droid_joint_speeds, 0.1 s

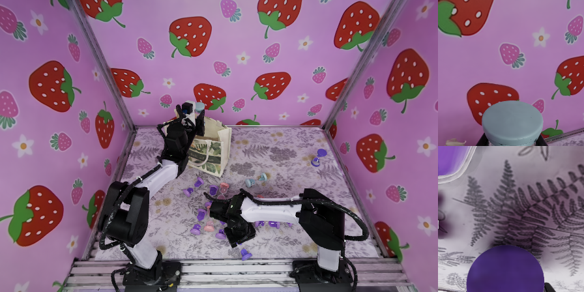R joints 66 110 71 -59 -7 42, 105 -17 28, -16 -8 -98, 40 -92 1, 49. L joints -18 96 64 40 1 0, 504 142 343, 94 -32 13, -32 -95 -1, 35. Camera -117 67 880, 64 -1 -77, -1 -100 0

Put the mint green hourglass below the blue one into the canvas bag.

[0.00, 0.00, 0.00, 0.00, 0.00, 0.00, 0.48, 0.00, 0.00, 0.00, 0.00, 0.00, 0.00, 1.00]
